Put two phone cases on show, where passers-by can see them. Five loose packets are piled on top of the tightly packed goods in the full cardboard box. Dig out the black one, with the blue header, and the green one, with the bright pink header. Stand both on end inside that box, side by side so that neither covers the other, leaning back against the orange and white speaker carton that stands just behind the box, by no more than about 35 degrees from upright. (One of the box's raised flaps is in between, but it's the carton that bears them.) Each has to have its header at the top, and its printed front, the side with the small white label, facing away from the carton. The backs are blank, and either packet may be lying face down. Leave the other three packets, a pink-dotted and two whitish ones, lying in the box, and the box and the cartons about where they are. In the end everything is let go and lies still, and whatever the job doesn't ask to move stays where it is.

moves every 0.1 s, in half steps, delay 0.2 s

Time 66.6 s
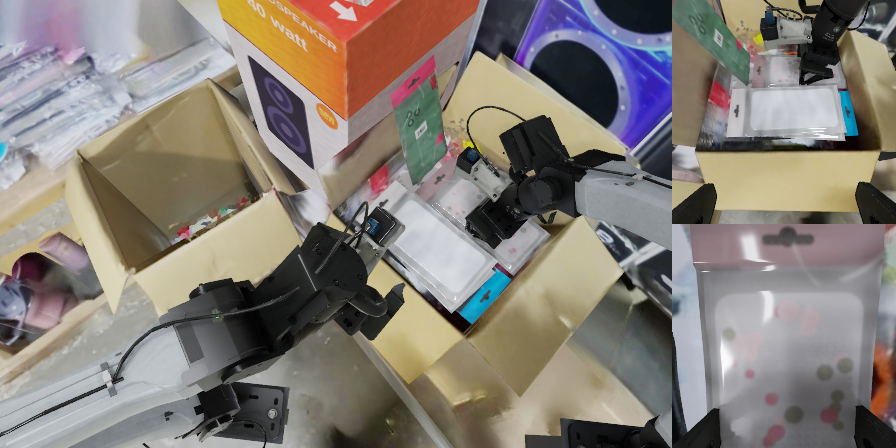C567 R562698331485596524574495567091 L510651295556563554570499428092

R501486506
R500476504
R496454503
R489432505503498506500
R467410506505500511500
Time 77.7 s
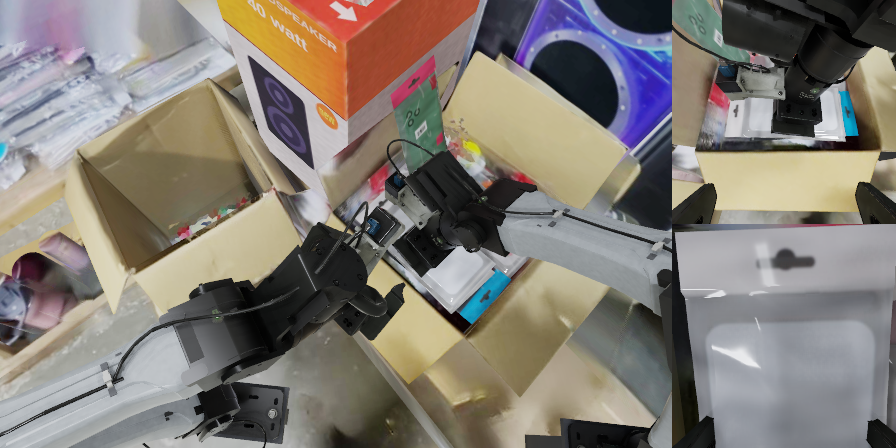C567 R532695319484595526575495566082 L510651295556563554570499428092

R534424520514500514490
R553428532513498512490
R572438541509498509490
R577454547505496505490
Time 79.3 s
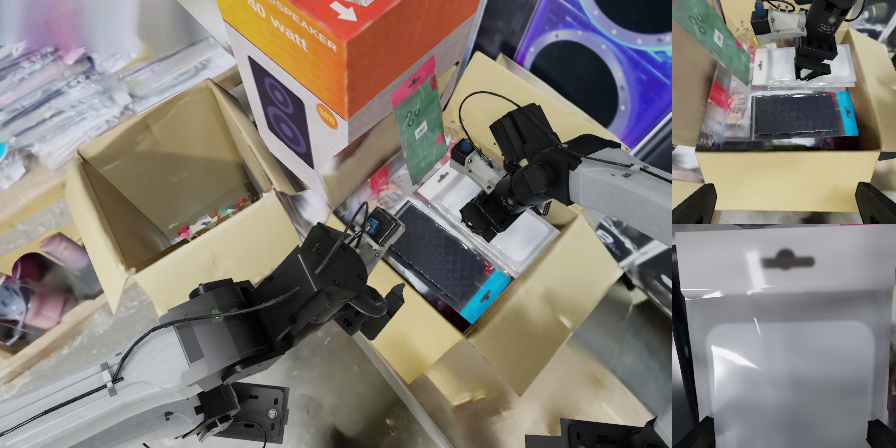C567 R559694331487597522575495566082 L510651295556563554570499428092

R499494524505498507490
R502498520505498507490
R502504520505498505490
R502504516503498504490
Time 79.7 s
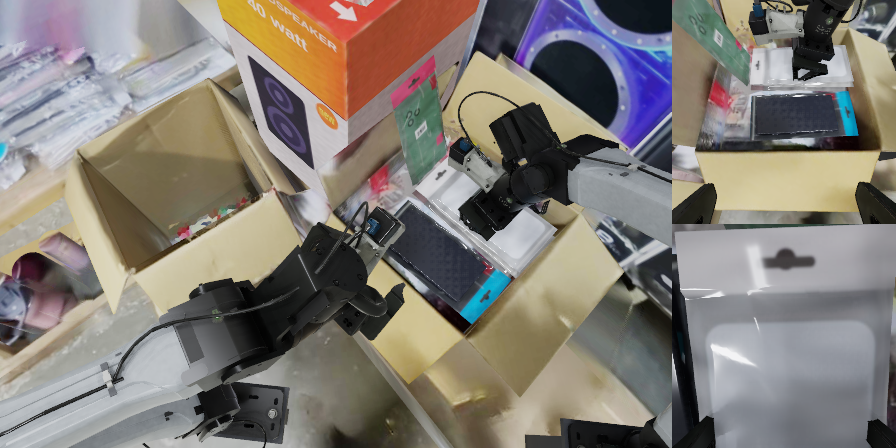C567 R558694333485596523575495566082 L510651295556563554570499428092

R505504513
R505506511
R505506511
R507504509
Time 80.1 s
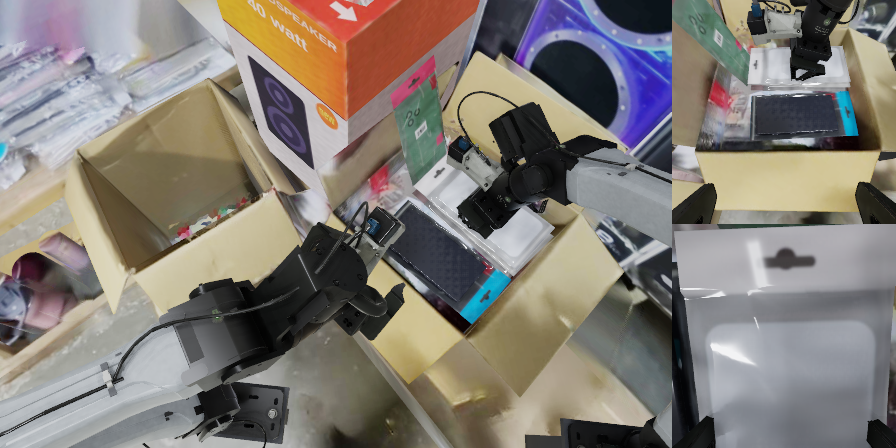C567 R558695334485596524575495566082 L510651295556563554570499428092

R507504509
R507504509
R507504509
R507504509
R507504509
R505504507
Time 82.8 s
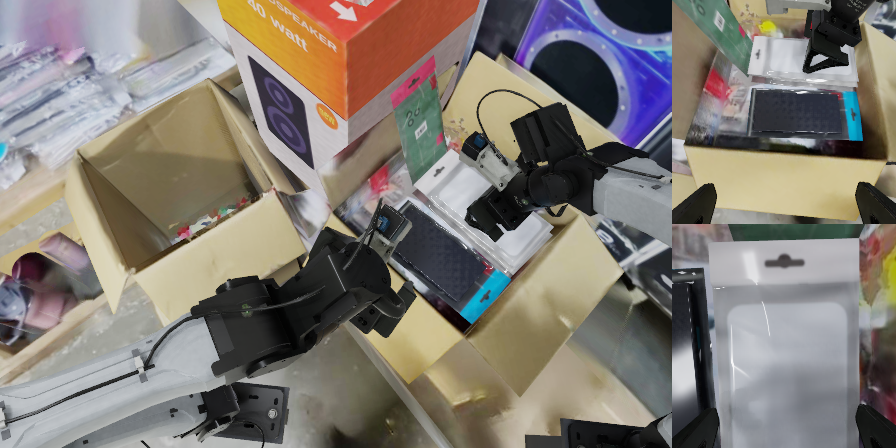C567 R563682329478591535576493565092 L515657298546568557582493443092

R545388409523494525500 L529510546479414475500
R546392403521494525500 L529512548479412473500
R544396399519492524500 L531514546479412473500
R542398400521492525500 L531512544481412472500
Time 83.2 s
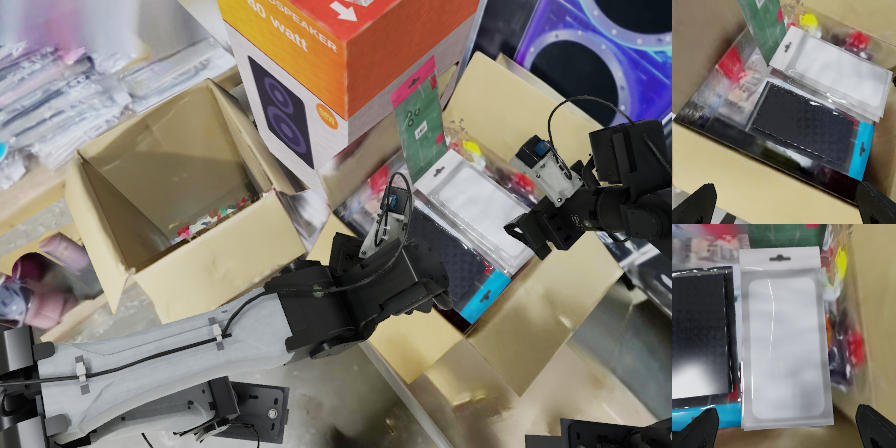C567 R572668318471585544577494563092 L519661303529573562595484475092

R535410409519490524500 L533514544481412472500
R528418417519488522500 L533516544481412472500
R512440435514488518500 L535520542481412472500
R502454450512488514500 L531524544483412472500
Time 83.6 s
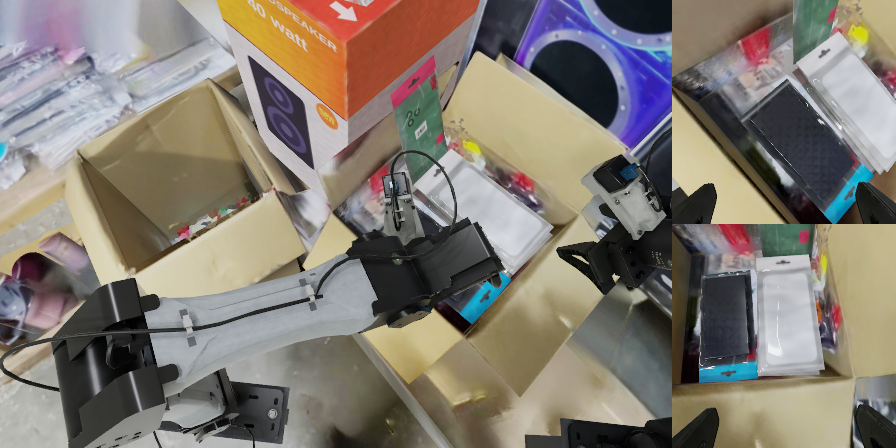C567 R582654305463578551579497561092 L525665308509580560596476518092

R492470467509488511500 L530532540483420476500
R488478478507490507500 L528540534482428480500
R486482482505492505500 L525552527482444486500
R488482482505494505500 L521562523483458492500
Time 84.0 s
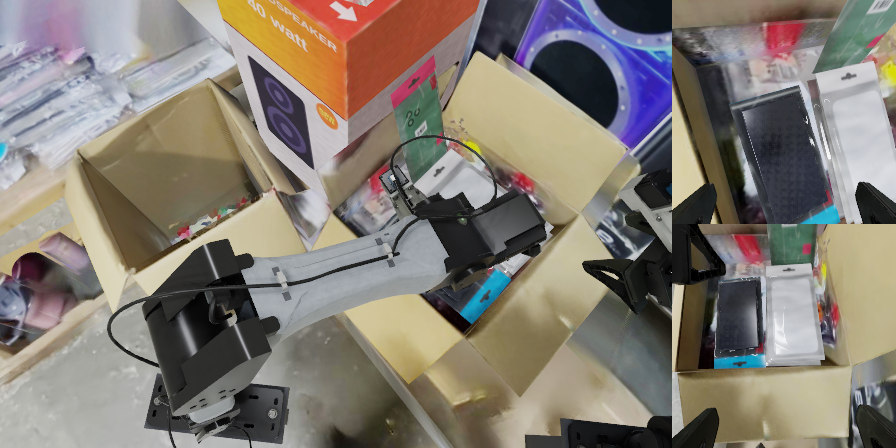C567 R583651301458574552577499564092 L530669315493585552579472555092

R490484485505496505500 L514564518484474500500
R490484485505496505500 L510562513485484504500
R490484485503496504500 L505548509489492505500
R490486485503496504500 L503536506491494505500
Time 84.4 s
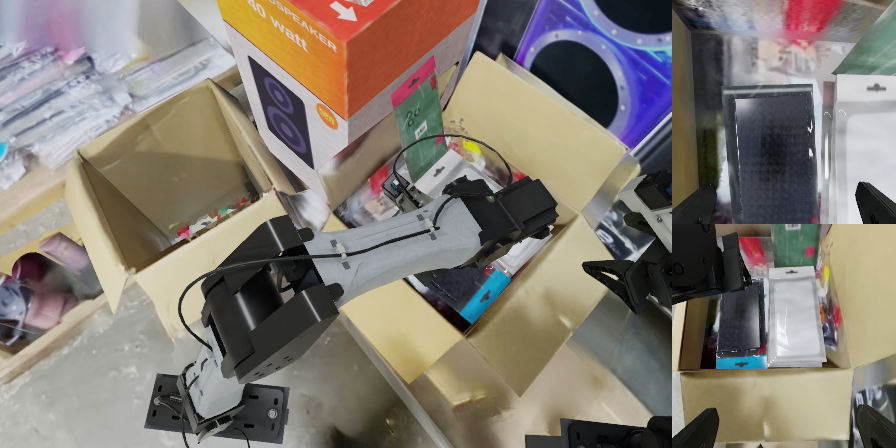C567 R583650301457574552577499564092 L533679318486589544569476569092

R492486485503496504500 L501520506496494502500
R492486485503496504500 L499514508496496502500
R492486485504496502500 L497510508
R492486485504496502500 L497510508
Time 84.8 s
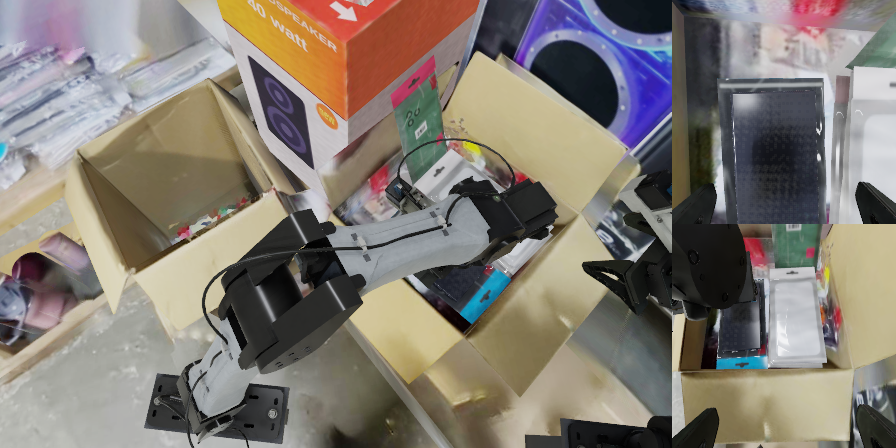C567 R583650301457574552577499564092 L534682317485590542569479570092

R492486485 L499510508
R492486485 L499510506
R492486485 L499508506
R492486485 L497510506
R491486489504498502500 L497510506
R493490493 L497510506
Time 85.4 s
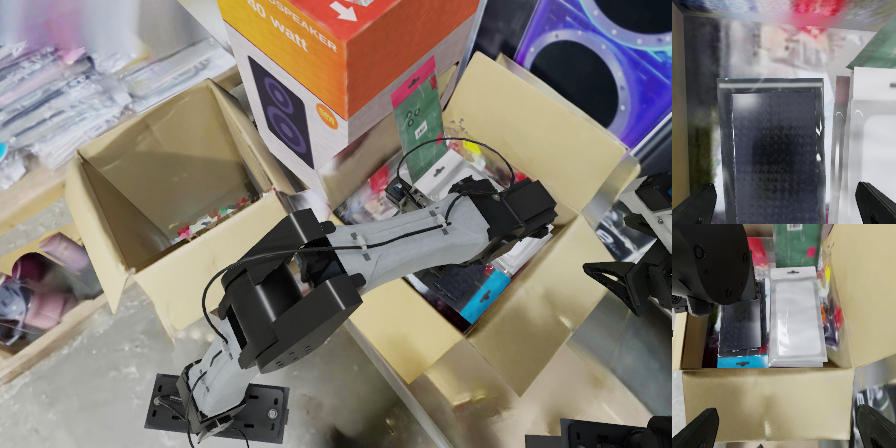C567 R583649300457573553576498565092 L534682318485590542568479570092

R497496496 L497510506
R496496498 L497510506
R496496498 L497510506
R496496498 L497510506
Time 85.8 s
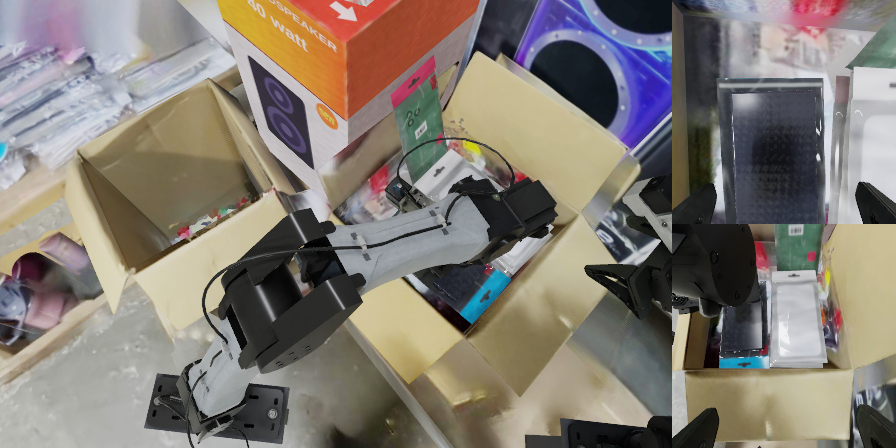C567 R583649300457573553576498565092 L534682318485590542568479570092

R496496498 L497508506
R496496498 L498504504
R496496498
R496496500
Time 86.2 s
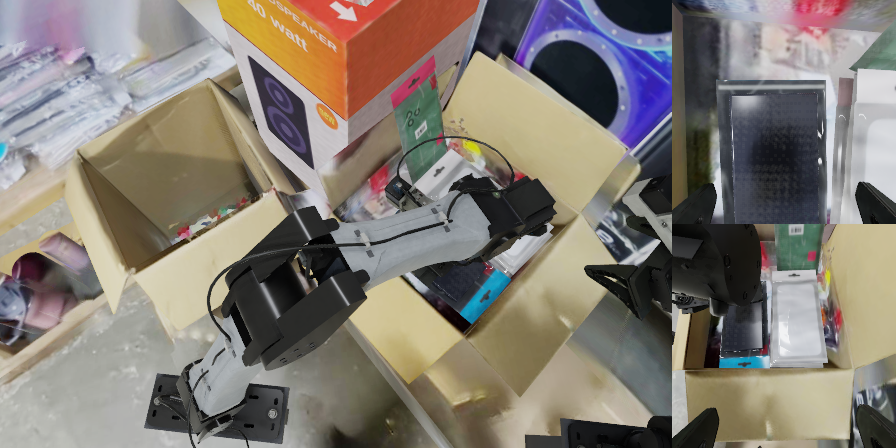C567 R583649299457573553576498565092 L534683318484590540568480571092

R496498500
hold
hold
hold
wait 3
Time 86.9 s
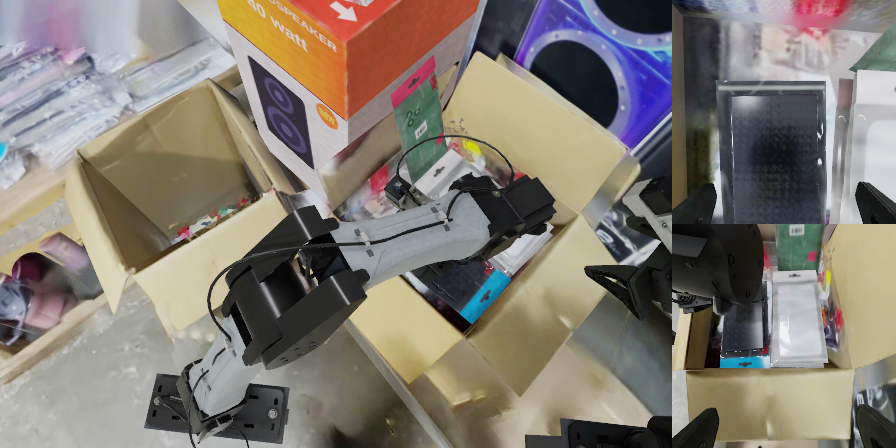C567 R582649299456573553576498565092 L534683318484590540568480571092

hold
hold
L500506500
L498512500500498502500
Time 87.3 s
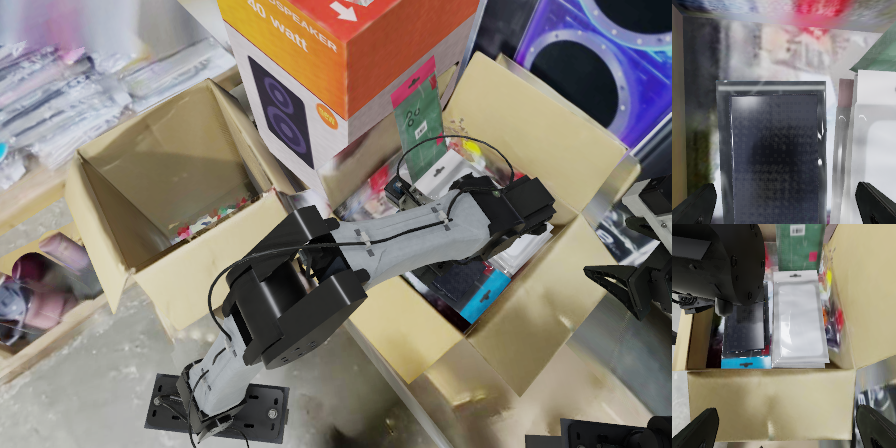C567 R582649299456573553576499565092 L534683318484590540568481571092

L496522502498496504500
L496532502496496503500
L496534502496496503500
L498532502496498503500
L498524500
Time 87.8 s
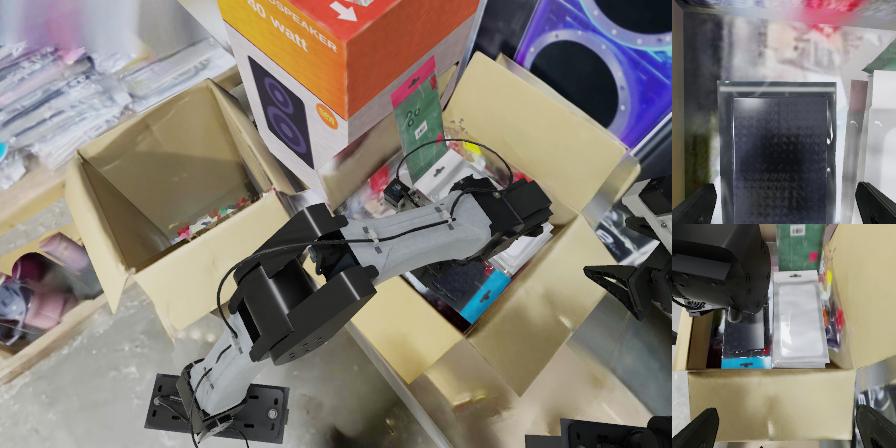C567 R582649299456573553576499565092 L532688319480590538567484573092

L500522500496498502500
L502518500496500502500
L502516500
L506512501498500502500
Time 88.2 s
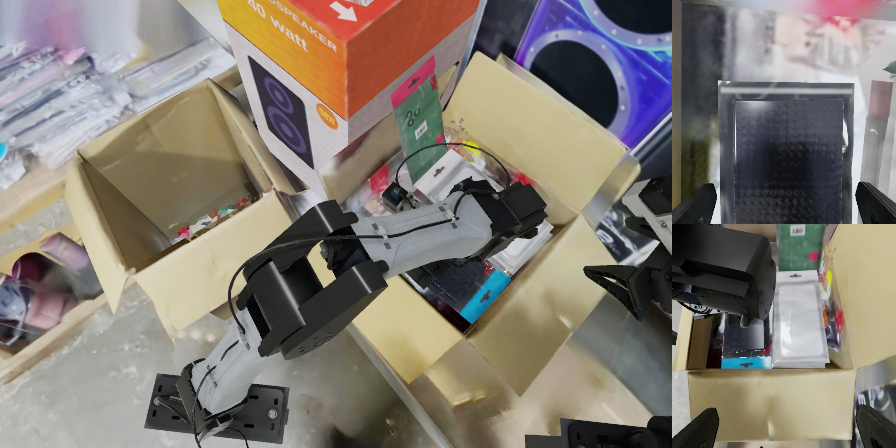C567 R582649299456573553576499565092 L532692318478591535567488574092

L508508503498500502500
L507508505496500503500
L504508502493500505500
L503508504491500505500
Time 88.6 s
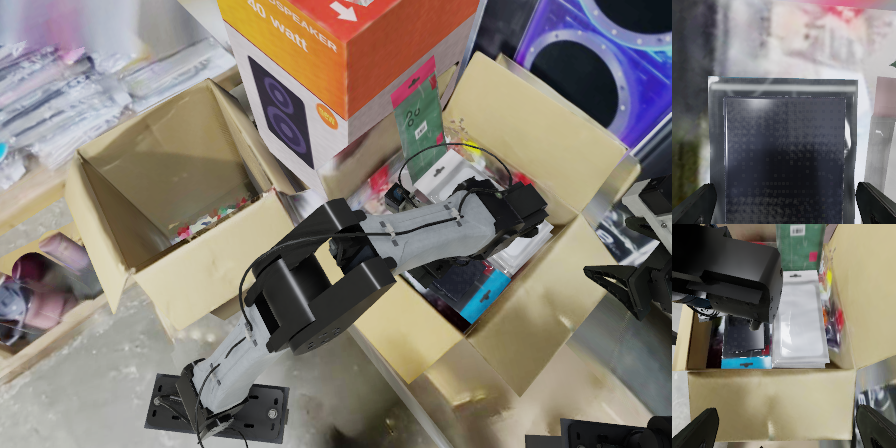C567 R582649299456573553576499565092 L533693319476591534567490574092

L504508502491502507500
L504508500491502507500
L504506500491504507500
L504506500494504503500
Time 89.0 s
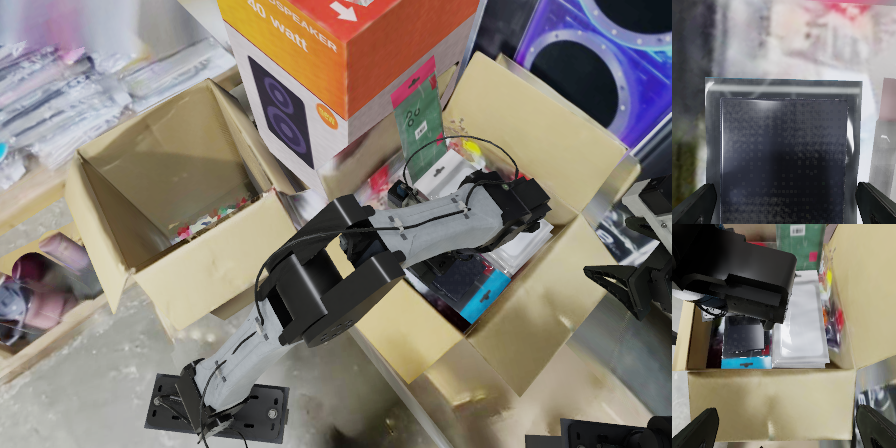C567 R582649299456573553576499565092 L533695319471591529566497575092

L502504500496504503500
hold
hold
hold
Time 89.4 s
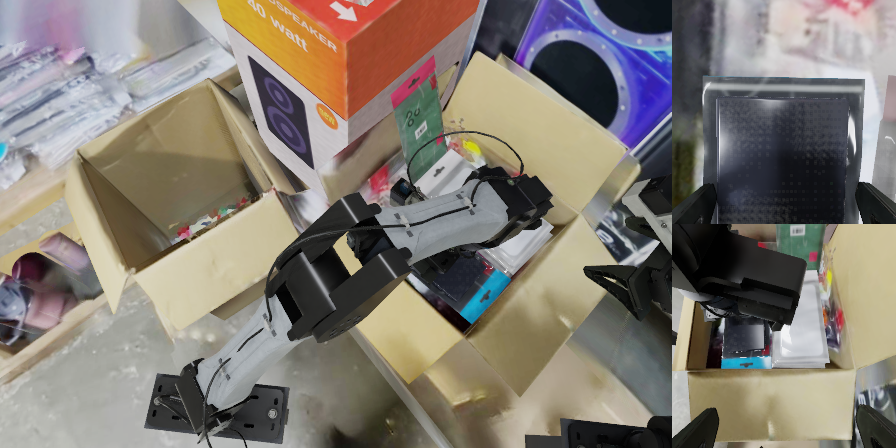C567 R582649299456573553576499565092 L533695320470591527566499575092

hold
hold
hold
L500504498
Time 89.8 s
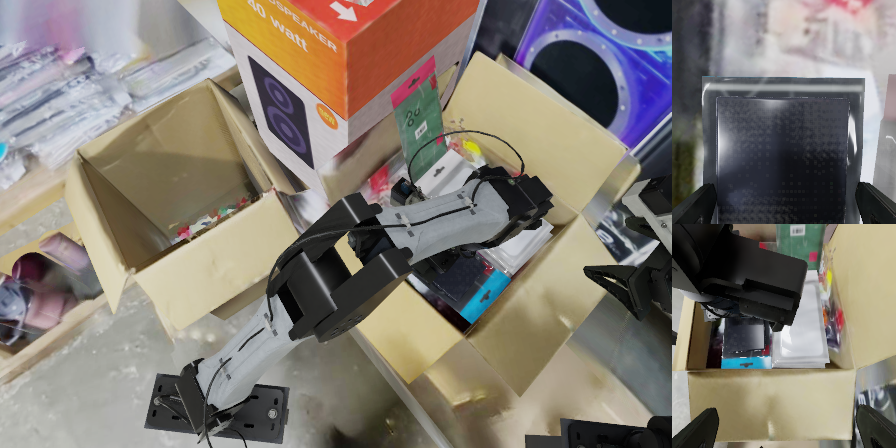C567 R582649299456573553576499565092 L533695320470591527567500574092

L500504498
R500498500 L500506498
L500506498
R500496500 L500506498500500500476
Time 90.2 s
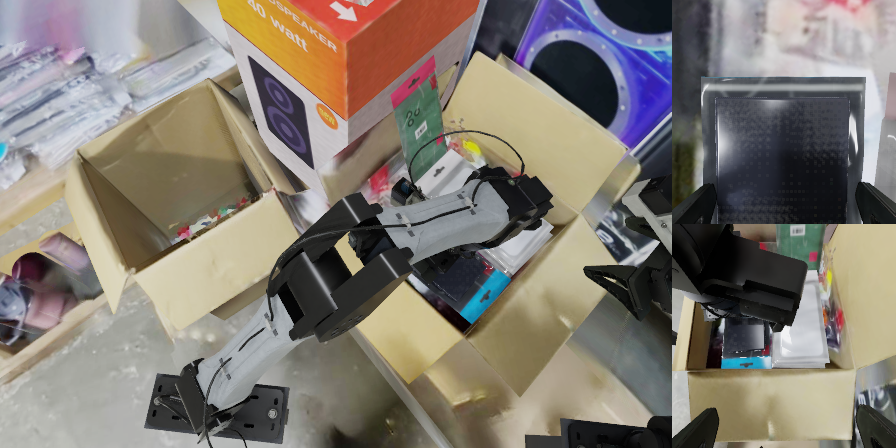C567 R582649299456573553576499565092 L533695319470591527567500574092

R500494500 L500506498500500498476
R498486502504498502500 L500504498500500498487
R496480502507496505500 L498504496500500500487
R494470503515490510500 L496492498500500500487
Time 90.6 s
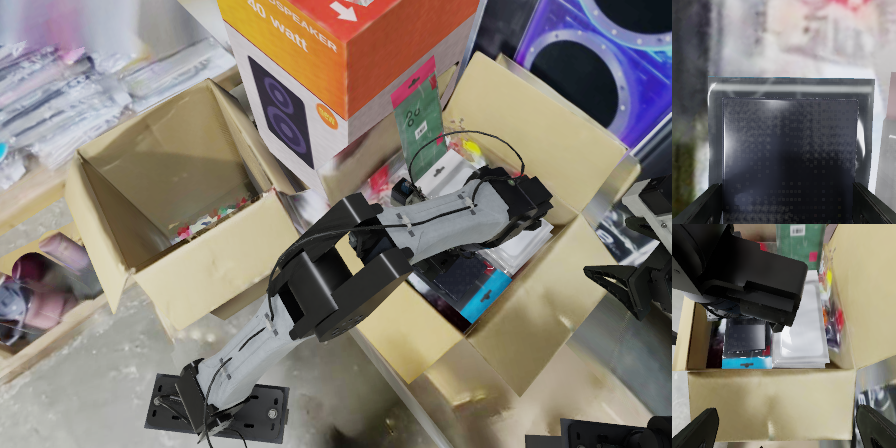C567 R582649299456572553576499565092 L533696319470591527567500574081

R491462505522486515500 L496482500
R489454507532480518500 L496458502500500498490
R488452503536476522500 L496434503501500494490
R484460496532476522500 L501410508500500484490
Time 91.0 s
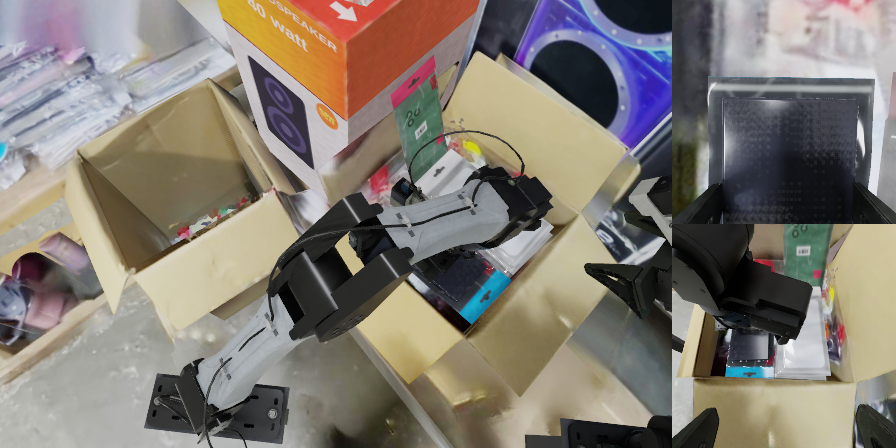C567 R580643301448563558572496569092 L532695319468591525567503574081

R481470494525474523500 L501390508501500478490
R483478494520478520500 L503386508501500474490
R485480494520480518500 L505380505502500466490
R485480494520482518500 L500384498498500464490
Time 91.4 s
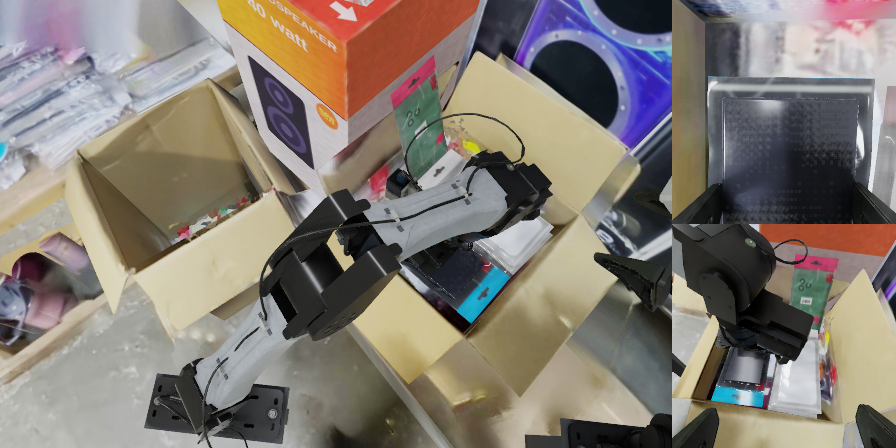C567 R577634302435545562565490575092 L530685319471593522567503574081

R485480494518482518500 L497386494494502463490
R483478494518482520500 L495384489491502459490
R481478494517482522500 L498386484489504456490
R483486492510484521500 L502400484493504461490
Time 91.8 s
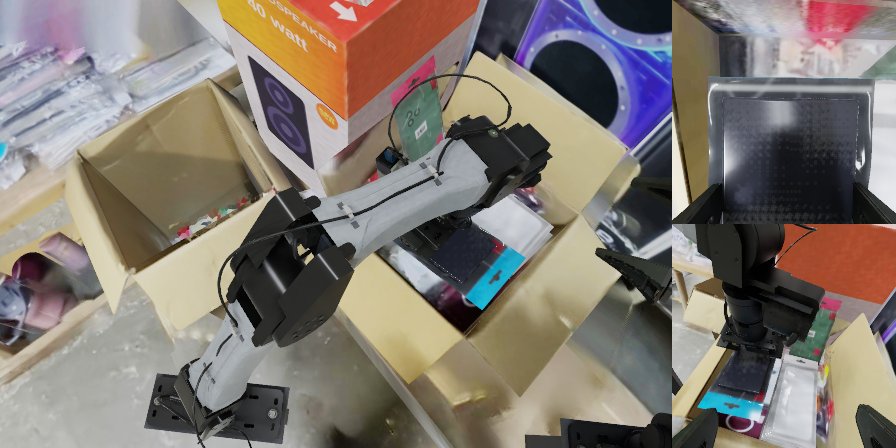C567 R573626304425527561557479580092 L530669319488598518566495575081

R479486489507482525500 L507400479491504455490
R473480493513480528500 L509398475488504450490
R465478492511478529500 L508390471487504444490
R459484489502474530500 L510388467485506442490
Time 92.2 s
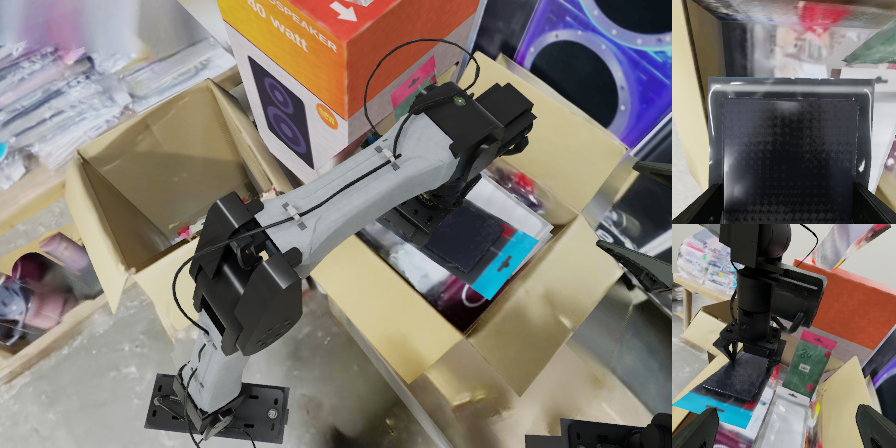C567 R570619305419508557552466579092 L530659318504599512565488575081

R458490495496474532500 L511388461485506442490
R459498503492476531500 L513392457483508442490
R460506513486478531500 L515392457483508442490
R459504519485480528500 L515390457483508440490
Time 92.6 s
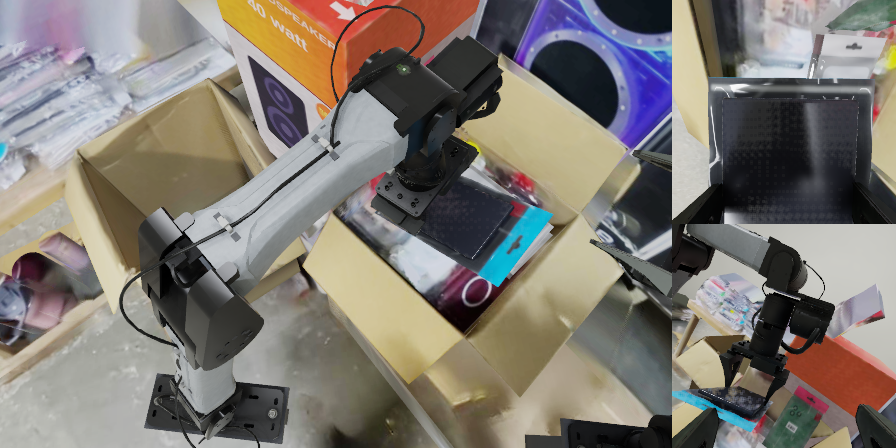C567 R560608300409484538541450576092 L530643314532595503560477576081

R477506523479490522500 L512414465489506454490
R477506525478498517500 L510416465491506457490
R475498523486502516500 L510420467491506459490
R471494521494504515500 L508420469491504459490
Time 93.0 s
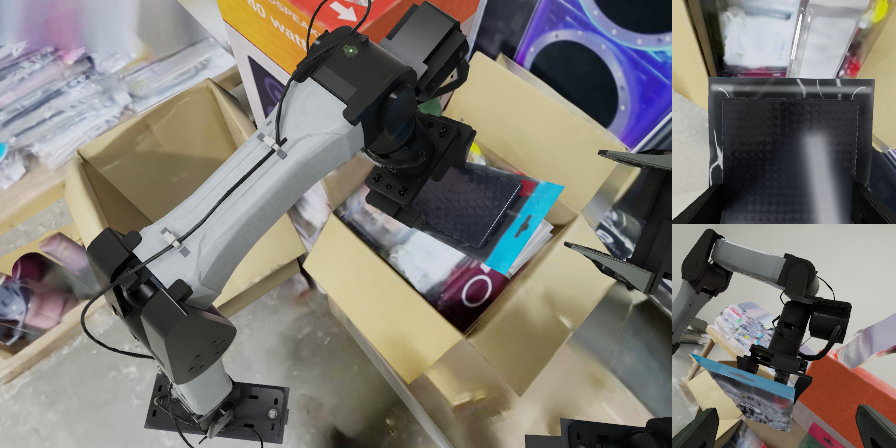C567 R553608300406478527535454582092 L532632311551586496556470577081

R485494526496508514500 L503436472494504467490
R487492527497510510500 L502442470493504471490
R487494527497512508500 L499448472493504475490
R485492524499512508500 L499452474493502477490
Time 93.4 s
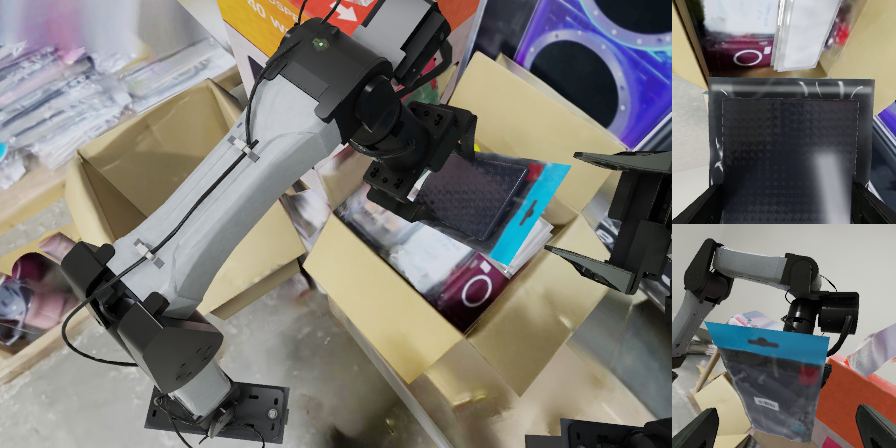C567 R548608299406475525534456583092 L533625310561579493553466578081

R487488525501512508500 L499454476495502477490
R489488525501512506500 L499454476496500479490
R495490528499512506500 L497460475496500483490
R495490526499512506500 L495462477496500483490
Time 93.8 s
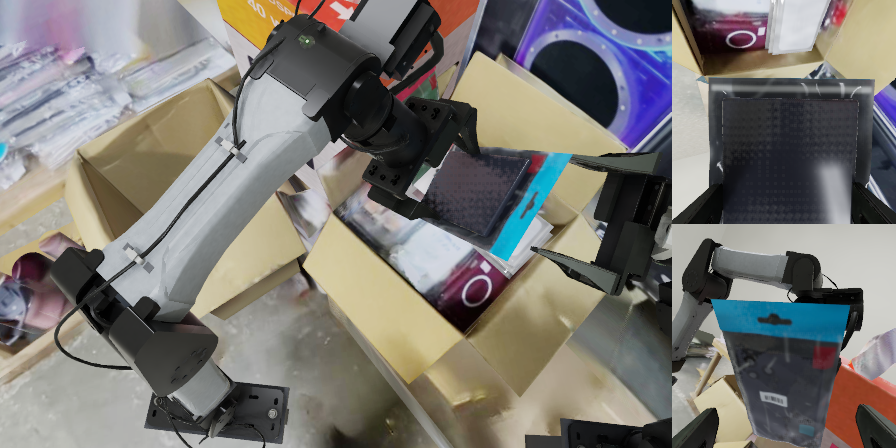C567 R545608299406474524534457584092 L534621309566574491551464578081

R493492525499512506500 L496462479494500483490
R491494527500512504500 L494464479494500483490
R497494528500512504500 L494468479496500485490
R501494526500512504500 L494470479497500488490
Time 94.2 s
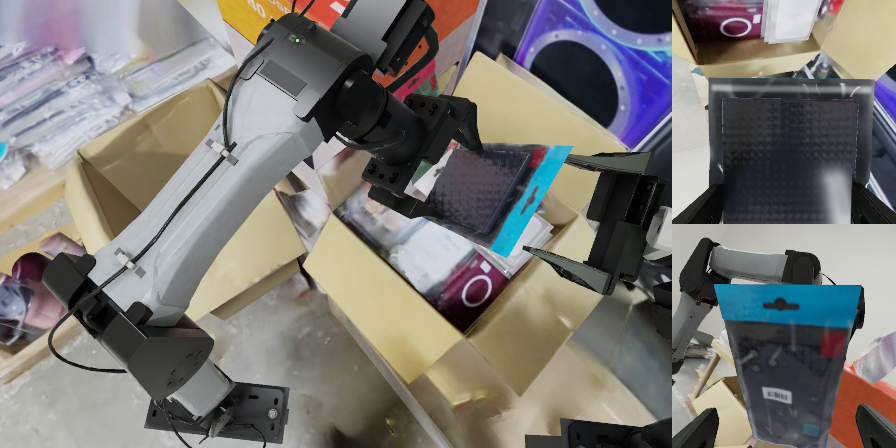C567 R543608299407474525534457583092 L534619308570571489550463578081

R503494527498512504500 L494474481499500490490
R503494525498510504500 L494476481499498490490
R503494525497510506500 L494478483499498492490
R503494523497510506500 L492478481499498492490
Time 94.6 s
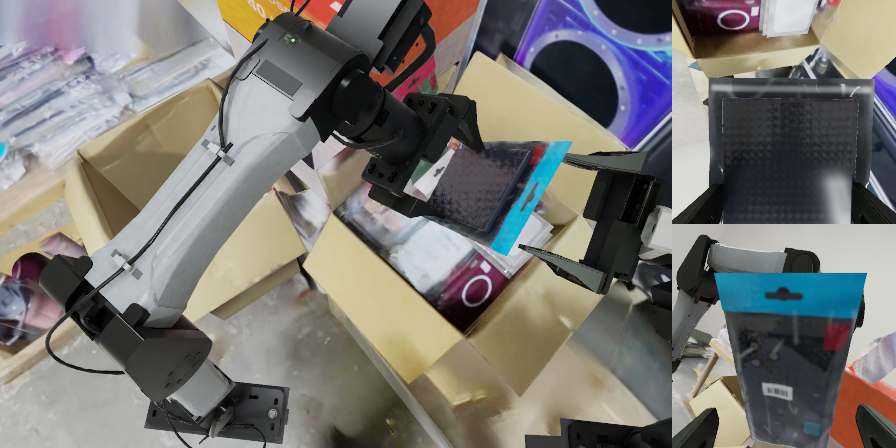C567 R543608300407474525535456583092 L535618308571570489549462578081

R503494523497510506500 L494478481499500492490
R503494523498510504500 L494478481499500492490
R503494523498510504500 L494478483499500492490
R503494523498510504500 L494478483499500492490
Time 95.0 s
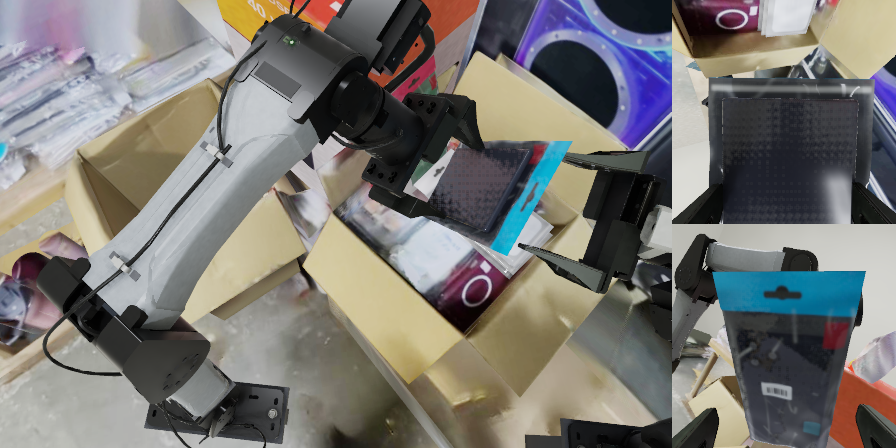C567 R543608300407474526535456583092 L534618308571569489549462579081

R503494523498508504500 L494478483499500492490
R503494523498508504500 L494478483499500492490
R503494523498508504500 L494478483499500492490
R504494521498508504500 L494480485499500494490
R504494521498508504500 L497488492
R504494521498508504500 L498498496
R504494521498508504500
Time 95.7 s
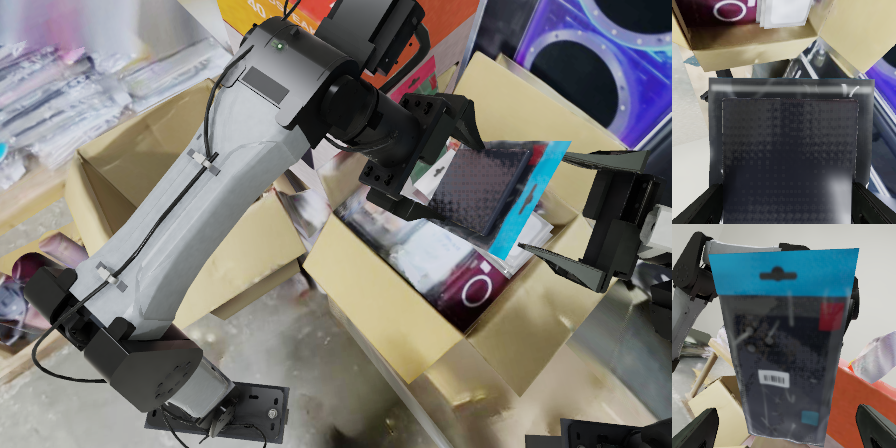C567 R543608300407474526535456583092 L534615306573567489548461578081

R504494521498510504500
R504496519498508504500
R502498514498506504500
R503498512498506502500
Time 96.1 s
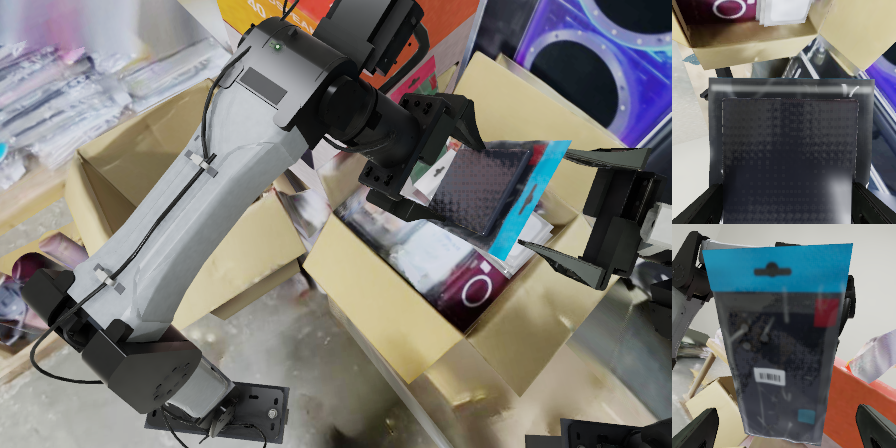C567 R543607301408473527537457582092 L534615306573567488548461579081

R503498510
R501496508
R501496508
R501496508
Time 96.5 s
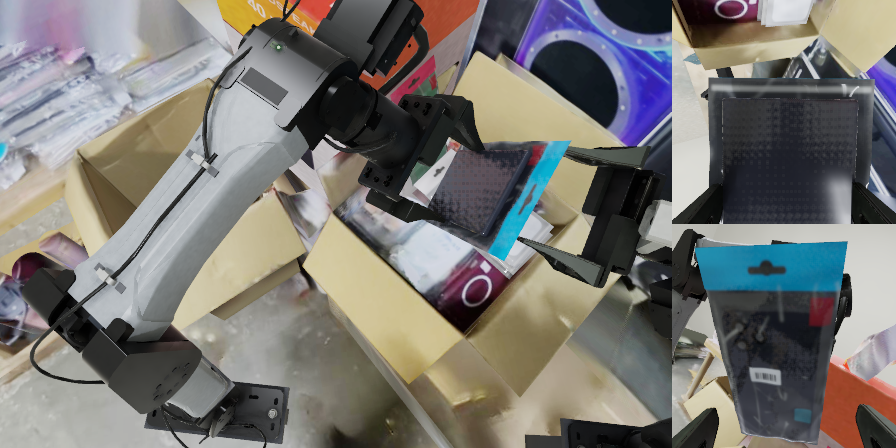C567 R543608302408473528537457582092 L534615306573567488548462579081

R501496506
R501496506
R495496505
R491496505
R481494506
R473492507
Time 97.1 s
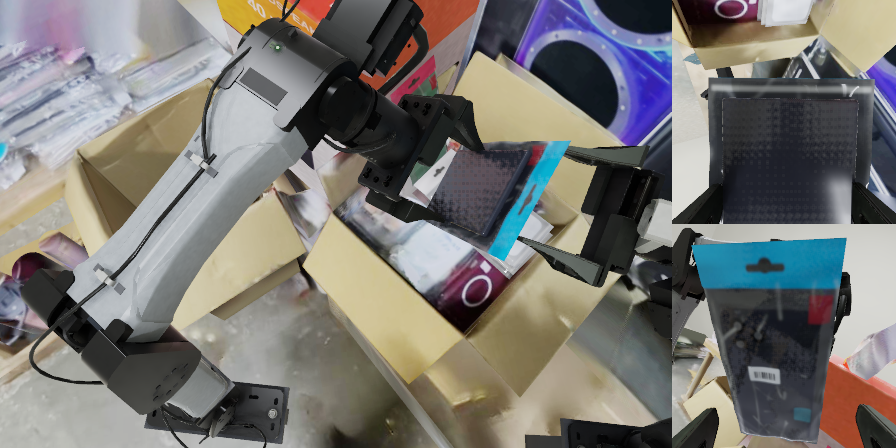C567 R542608302408473528537458583092 L534615306573567488548462579081

R465490506504506502500
R461492507504506502500
R463496510502508502500
R466498512502508502500
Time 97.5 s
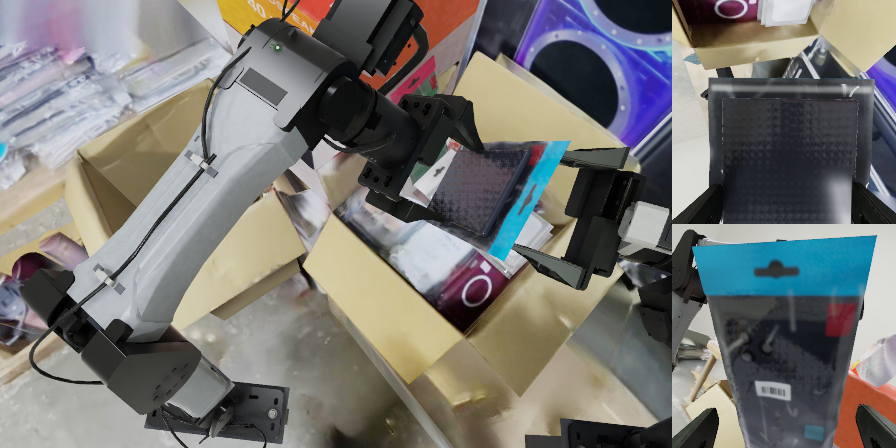C567 R536607300407473526536458583092 L534615306573567488548462579081

R480496514502510502500
R482496514500508500500
R482498512500508500500
R483496508502506500500
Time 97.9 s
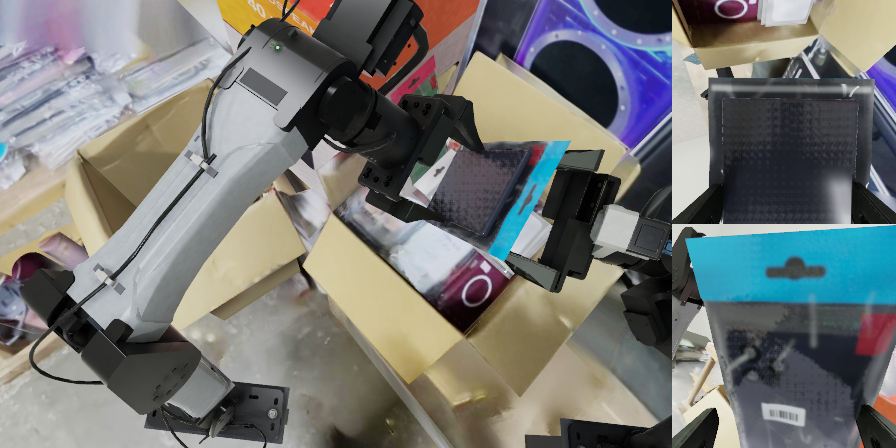C567 R531607300408473527537458583092 L534615306573567488548462579081

R483498508500508502500
R483500508500508502500
R485502508498508502500
R487502507498508502500
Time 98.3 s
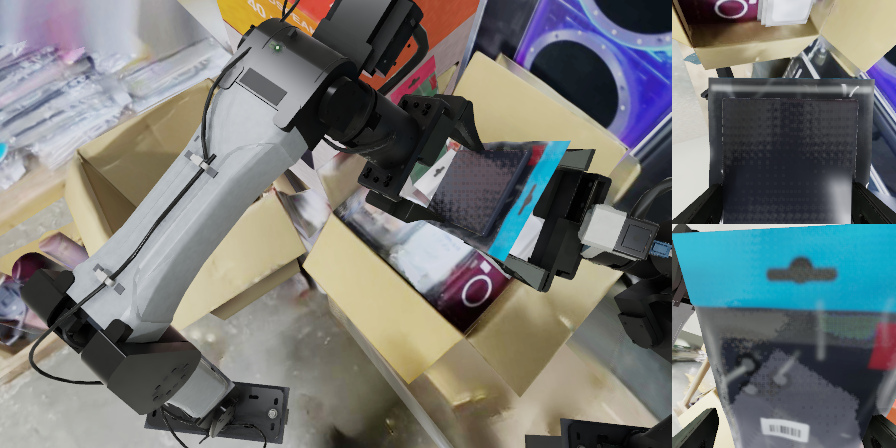C567 R529606301409471529540458581092 L534615306573567488548462579081

R487504507498510504500
R491504505497512506500
R495508505497514506500
R498510504498512504500
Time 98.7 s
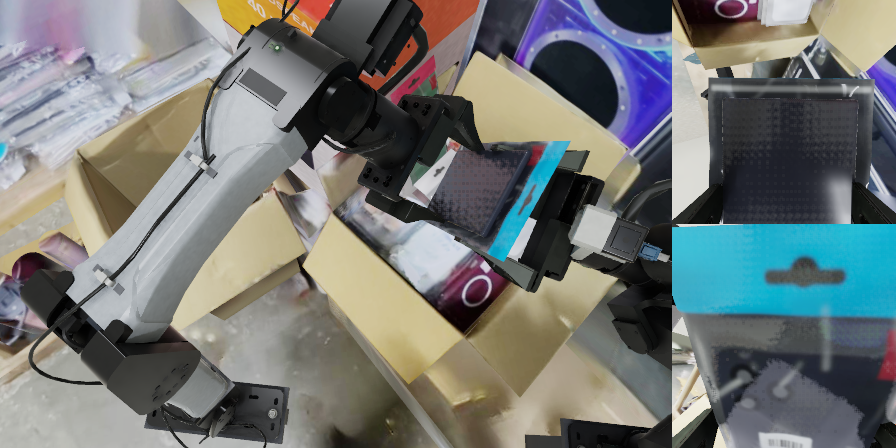C567 R527605301411469533544459580092 L534615305573567488548462579081

R502516504496510503500
R503518504496508502500
R503520504496506500500
R503520504496506500500
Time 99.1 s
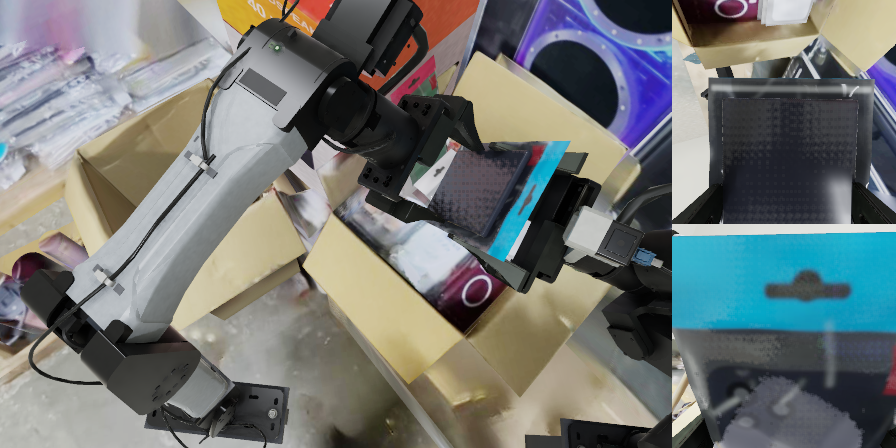C567 R526604301413467536547460578092 L534615305573567488548462579081

R504520502496504498500
R502520502
R502520502
R502520502
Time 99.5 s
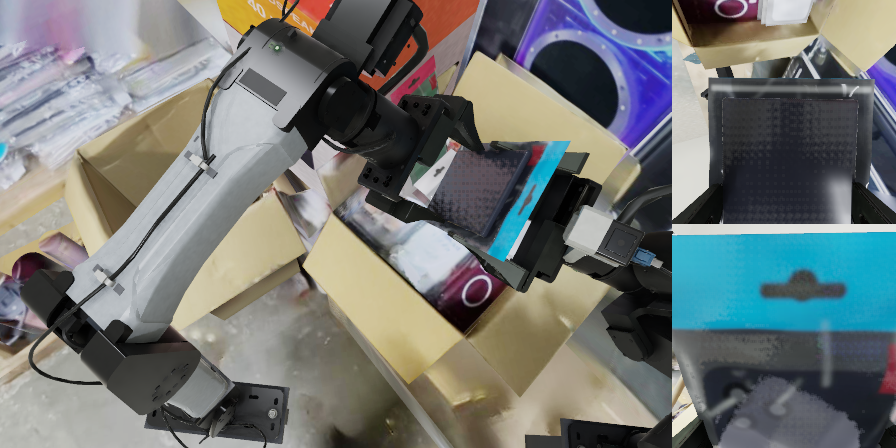C567 R527603301413466537548460578092 L534615305573567488548462579081

R502520502
R502520502
R502518500
R502512500
R502506498
R500504498
